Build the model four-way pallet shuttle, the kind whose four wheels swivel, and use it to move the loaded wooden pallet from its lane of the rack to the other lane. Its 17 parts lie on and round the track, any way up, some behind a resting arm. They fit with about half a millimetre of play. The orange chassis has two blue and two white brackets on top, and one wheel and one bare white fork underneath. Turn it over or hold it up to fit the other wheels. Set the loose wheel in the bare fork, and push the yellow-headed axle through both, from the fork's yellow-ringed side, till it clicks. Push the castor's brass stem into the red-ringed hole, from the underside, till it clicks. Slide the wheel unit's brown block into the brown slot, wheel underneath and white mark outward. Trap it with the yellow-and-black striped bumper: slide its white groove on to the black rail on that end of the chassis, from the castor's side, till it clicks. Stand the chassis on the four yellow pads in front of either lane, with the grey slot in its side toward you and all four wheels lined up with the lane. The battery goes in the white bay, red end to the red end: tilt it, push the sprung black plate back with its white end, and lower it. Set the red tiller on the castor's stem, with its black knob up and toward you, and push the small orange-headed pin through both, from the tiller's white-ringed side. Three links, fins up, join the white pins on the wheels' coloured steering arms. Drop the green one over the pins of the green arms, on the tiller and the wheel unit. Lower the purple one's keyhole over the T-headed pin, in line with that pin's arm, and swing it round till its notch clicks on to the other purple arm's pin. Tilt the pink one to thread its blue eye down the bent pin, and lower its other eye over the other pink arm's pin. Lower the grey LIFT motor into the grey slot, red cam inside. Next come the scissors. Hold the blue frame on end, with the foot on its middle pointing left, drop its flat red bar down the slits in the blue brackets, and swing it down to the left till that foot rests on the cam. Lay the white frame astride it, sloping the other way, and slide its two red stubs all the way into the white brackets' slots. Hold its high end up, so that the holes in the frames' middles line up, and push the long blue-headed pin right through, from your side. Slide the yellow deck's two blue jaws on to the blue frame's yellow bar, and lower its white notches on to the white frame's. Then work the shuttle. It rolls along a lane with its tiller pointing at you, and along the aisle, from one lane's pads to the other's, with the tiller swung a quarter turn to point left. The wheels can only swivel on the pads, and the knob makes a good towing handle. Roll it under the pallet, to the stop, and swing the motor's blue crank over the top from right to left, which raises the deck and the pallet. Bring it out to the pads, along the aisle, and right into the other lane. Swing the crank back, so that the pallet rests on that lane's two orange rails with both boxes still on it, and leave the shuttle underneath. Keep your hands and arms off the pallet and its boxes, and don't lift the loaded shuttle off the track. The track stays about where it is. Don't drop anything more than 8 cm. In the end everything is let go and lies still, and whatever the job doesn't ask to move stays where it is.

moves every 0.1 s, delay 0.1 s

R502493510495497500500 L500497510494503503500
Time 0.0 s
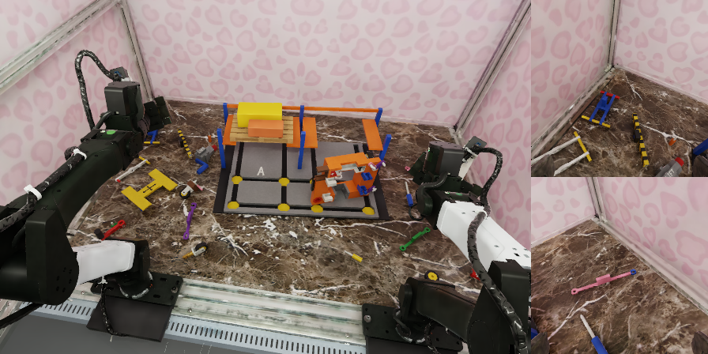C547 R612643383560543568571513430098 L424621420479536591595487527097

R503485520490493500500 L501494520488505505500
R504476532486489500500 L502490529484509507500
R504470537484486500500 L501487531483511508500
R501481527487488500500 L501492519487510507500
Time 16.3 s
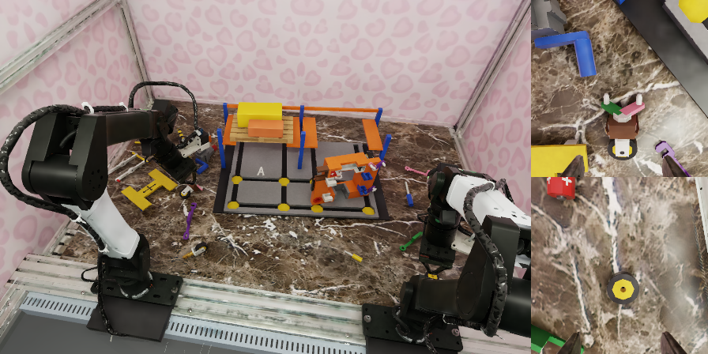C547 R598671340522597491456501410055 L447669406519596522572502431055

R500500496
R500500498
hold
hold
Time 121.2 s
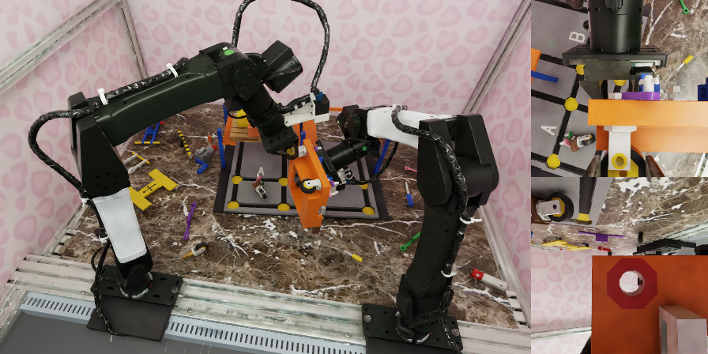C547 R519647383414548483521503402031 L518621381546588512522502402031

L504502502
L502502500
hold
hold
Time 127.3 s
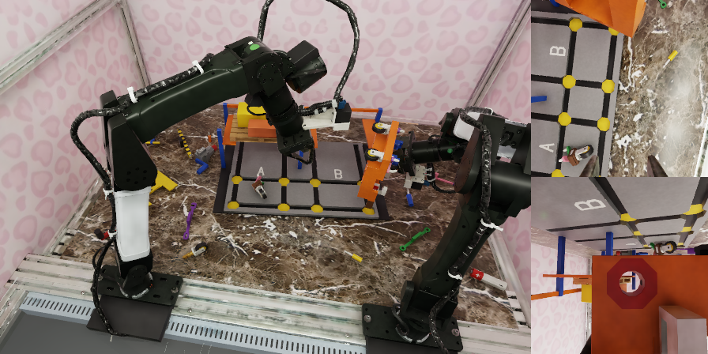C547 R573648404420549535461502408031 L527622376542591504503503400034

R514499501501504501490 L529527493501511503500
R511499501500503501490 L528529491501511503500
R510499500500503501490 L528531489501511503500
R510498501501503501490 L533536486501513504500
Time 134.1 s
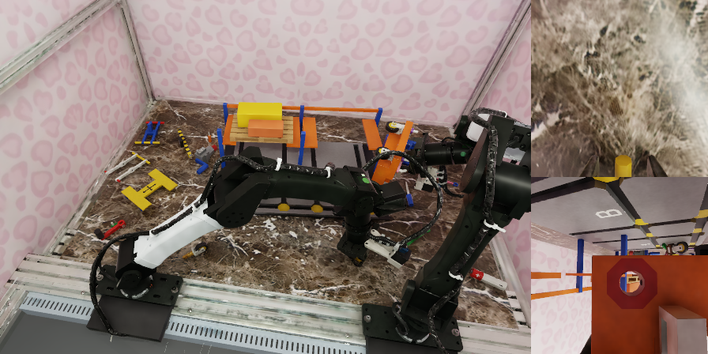C547 R580648404423548541454503411031 L562684349521597486443501418034

hold
L500499501500499500466
L500499500500499500466
L500499500500500500487
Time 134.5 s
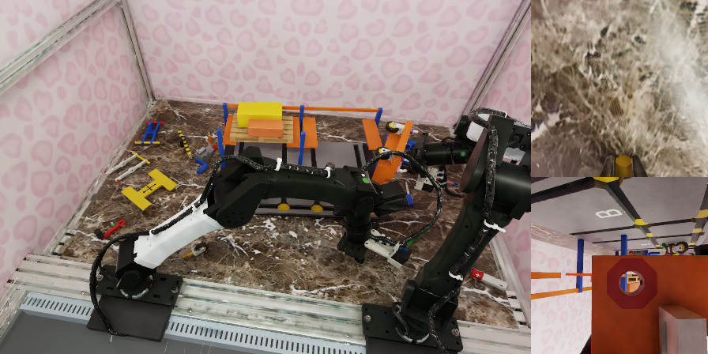C547 R580648404423548541454503411031 L562684349521597486443501418012

L500499500500500500491
L500499500500500500491
L500499501500500500491
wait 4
L500488500
L500476500
L498465506499497498491
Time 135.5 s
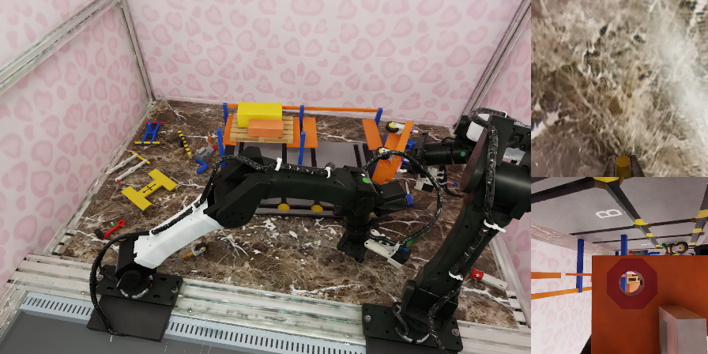C547 R580648404423548541454503411031 L561684349521597486443500418010

L497458511499494495491
L491456515498491494491
L491446517498489491491
L491440520498488488491
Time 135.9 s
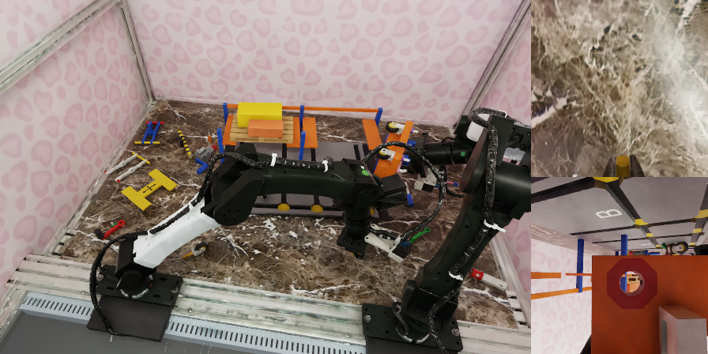C547 R580648404423548541454503411031 L560678350521597485446499416010

L493441520498487486491
L492445518498487486491
L492449517498487486491
L490450516498488485491
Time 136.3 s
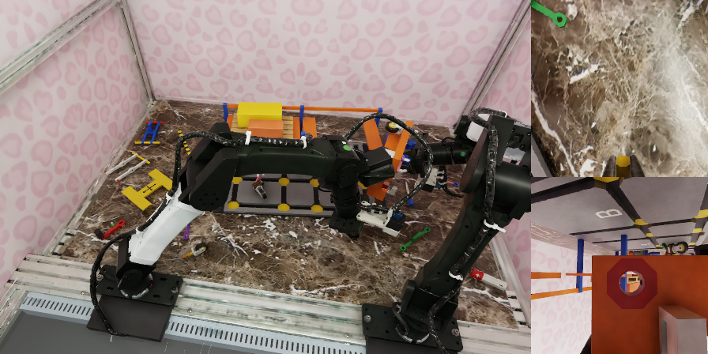C547 R580648404423548541454503411031 L555665355530594486457501410010

L489450516497488484491
L487449516497488484491
L487449516498487483491
L485451514498487483491
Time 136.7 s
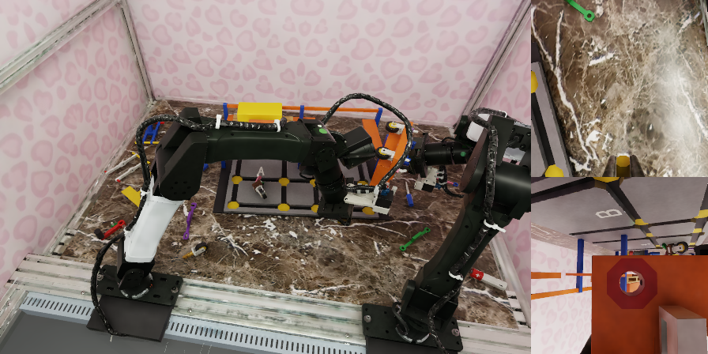C547 R580648404423548541454503411031 L549655359540591487469501405010

L483453512498487483491
L482454512498488483491
L481455512498488482491
L479457511498488482491
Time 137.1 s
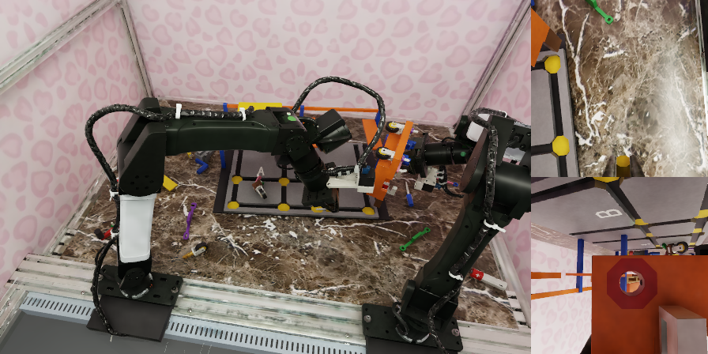C547 R580648404423548541454503411031 L541646361550586490481500402010

L478458510498487482491
L478460510498487480491
L478461510498487479491
L492463517499488475491
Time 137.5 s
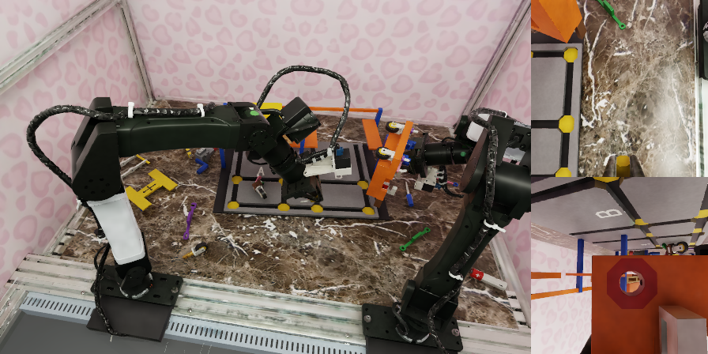C547 R580648404423548541454503411031 L531638363561579494493498400010

L508462524501488472491
L519462529503489469491
L521460530505490468491
L518453530506490466491
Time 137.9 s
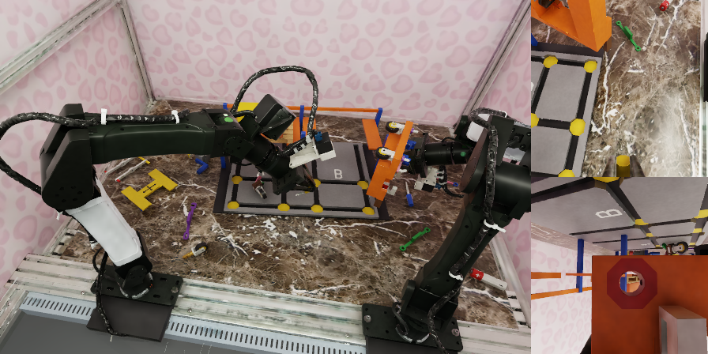C547 R580648404423548541454503411031 L529635368574567501505495400010

L515444529508491463491
R486499500500496500490 L509438527509492462491
R472500500500491500490 L505436526510492462491
R460500499500488500490 L500435522510493464491
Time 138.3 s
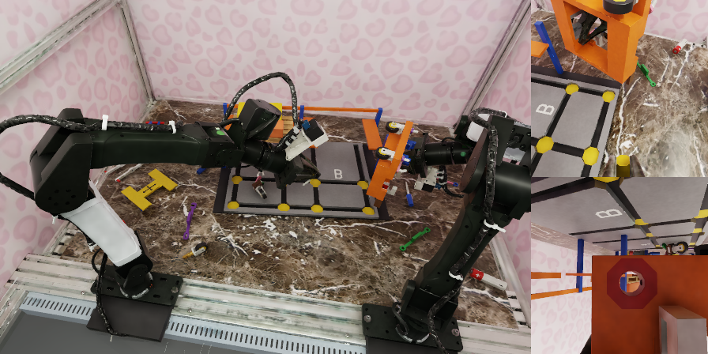C547 R580648404423548541455503411031 L532630375587548510514494401010

R452500497500485500490 L496436518511494466491
R456500496500487500490 L494439514510496469491
R459500494500487500490 L490440511511496470491
R458501492500487499490 L487442509511497471491
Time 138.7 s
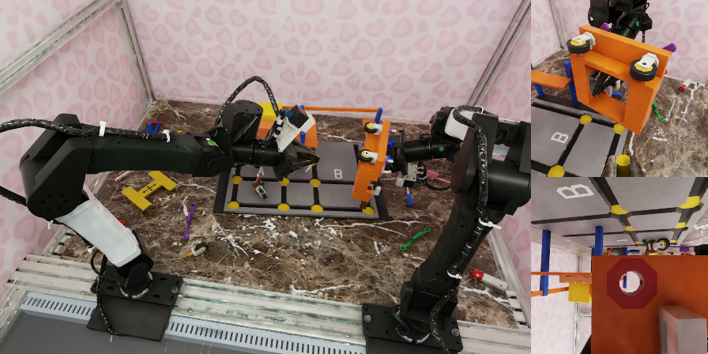C547 R565647403417548529469503405031 L531623380595527517519494402010

R457501491500487499490 L484443507511497471491
R456501488500486499490 L481442505512497471491
R457501486500486499490 L478442502512497472491
R458501485500487499490 L476443500513497472491
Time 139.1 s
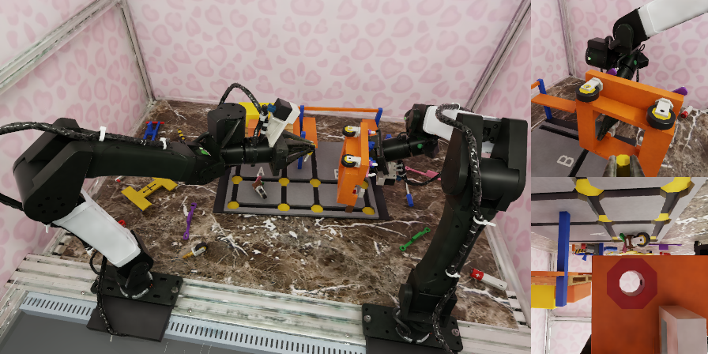C547 R551647400414548516483503401031 L527617382598509520521494402010

R458501483500487499490 L474445498513498473491
R459501482500486499490 L474449496513498475491
R460501480499487499490 L473453495512498477491
R463501479500487499490 L479461495511499481491
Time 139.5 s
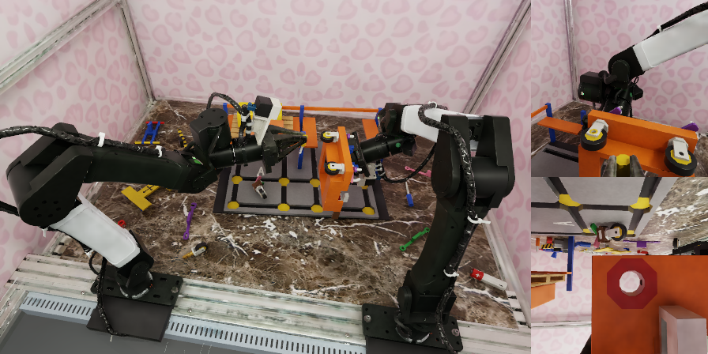C547 R538647395412548503499503400031 L522611382597492521521495402010

R467501480500488499490 L484470496510499484491
R472502482500490499490 L488478497508499488491
R481502487500493499490 L490482498507498490491
R484502489500494499490 L492484500506498492491
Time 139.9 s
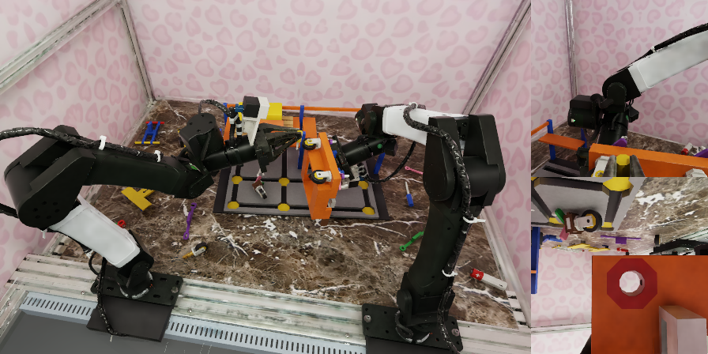C547 R527647389413548492511503401031 L519607381596483520520497402010

R486502490500495498490 L493484501506498493491
R486502490500495498490 L493484501505498493491
R487502490500495498490 L493485501505498494491
R491502492500497498490 L493485501505498494491
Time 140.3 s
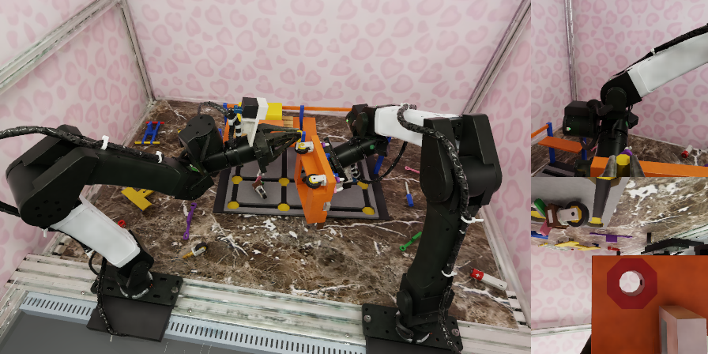C547 R523647386413548487516503401031 L519607381596481520520498402010

R493502494500497498490 L494487501504498495491
R493502493500497498490 L495489500503498496491
R492502492500497498490 L497493500502499497491
R491502492500497498490 L498495500
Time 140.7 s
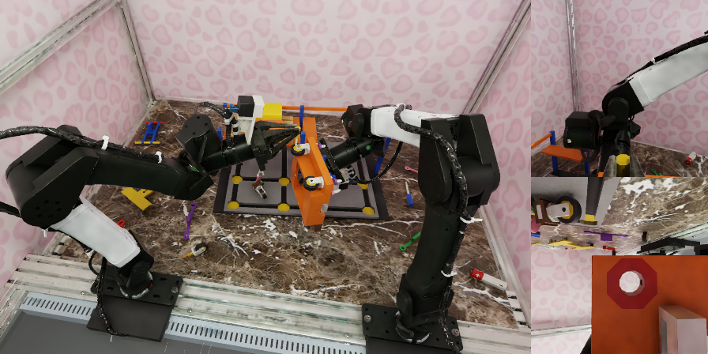C547 R521647385413548484519503402031 L518604381595477520521500402010

R494502494500497498490 L498497501
R496502495 L499498501
R498502497
R499502498
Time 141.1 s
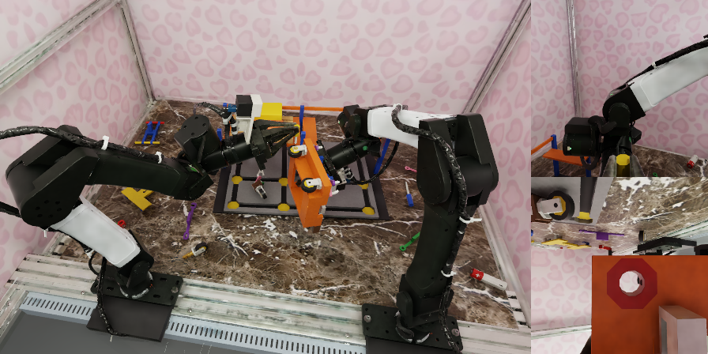C547 R519647384414548483521503402031 L518603381595475520521501402010

R498502498
R498502498
R499502498
R500502499
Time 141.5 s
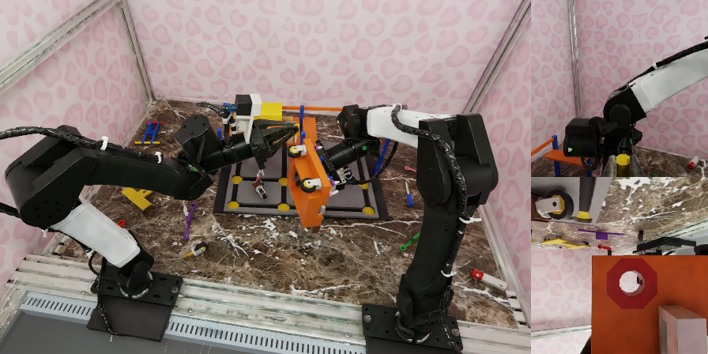C547 R519647383414548482522503402031 L517603381594475521522501402010

R501502500
hold
hold
hold
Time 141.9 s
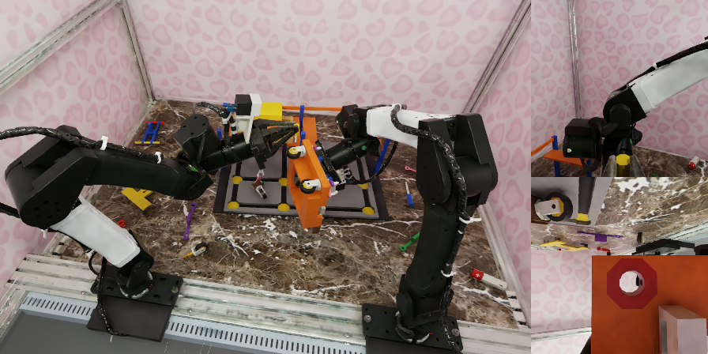C547 R519647383415549482522503402031 L517603381594475521522501402010

hold
hold
hold
hold
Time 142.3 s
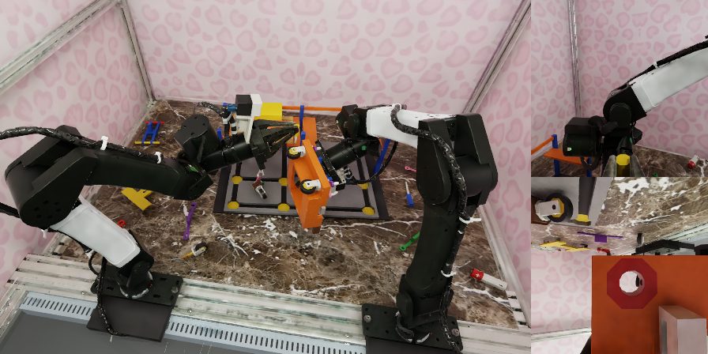C547 R519647383415549482522503403031 L517603381595475521522500402010

hold
L500501499
L501502497
L501504497
L500506498
L500506499
L501505499
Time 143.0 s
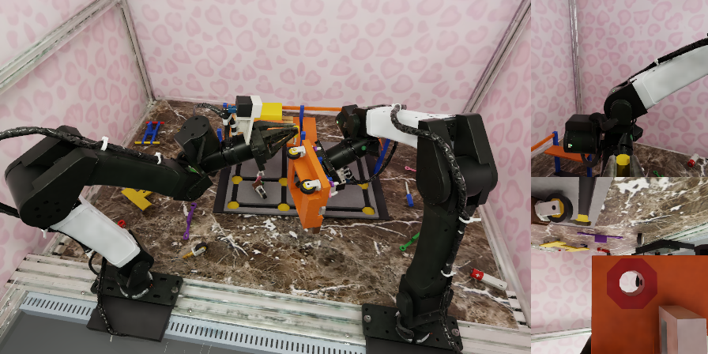C547 R519648383415549482522503403031 L517604381595476521522500402010

L501505499
L501506499
L501507500
L502505500
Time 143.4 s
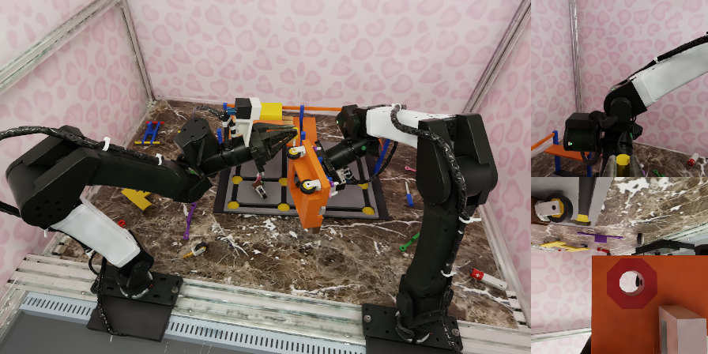C547 R519648383415549482522503403031 L517605381595476521522500402010

L502503500
L502503500
L502503500
L501503499
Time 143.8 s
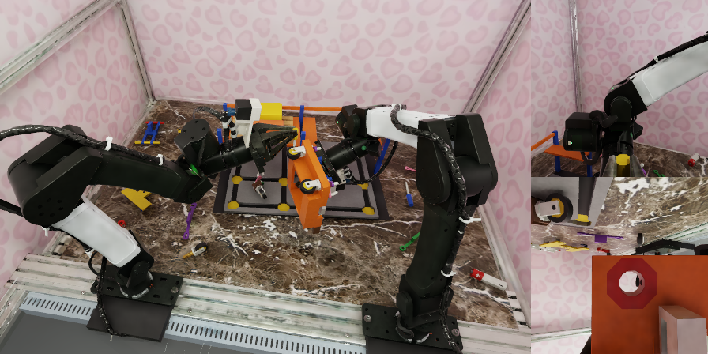C547 R519648383415549482522503403031 L517606381595475521522500402010

L501502499
hold
hold
hold
